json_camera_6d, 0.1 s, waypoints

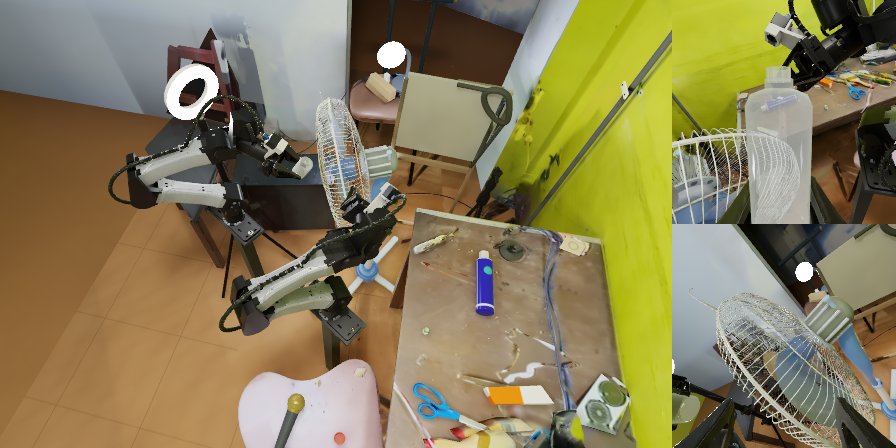R 74 -73 1033, 2 -72 69, 78 45 44, 72. L -97 -145 1063, 89 45 -8, -46 84 -28, 37. Camera 1127, 0 -53 -85
{"right": {"position": [0.074, -0.073, 1.033], "rotation": [0.632, -0.530, -0.566, 0.775, 0.449, 0.444], "gripper": 0.072}, "left": {"position": [-0.097, -0.145, 1.063], "rotation": [0.059, -0.290, -0.955, -0.459, 0.842, -0.284], "gripper": 0.037}}

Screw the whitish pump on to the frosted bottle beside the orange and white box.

{"right": {"position": [0.099, -0.031, 1.065], "rotation": [0.734, -0.494, -0.465, 0.675, 0.605, 0.423], "gripper": 0.072}, "left": {"position": [-0.111, -0.109, 1.102], "rotation": [0.210, -0.141, -0.967, -0.606, 0.758, -0.242], "gripper": 0.000}}
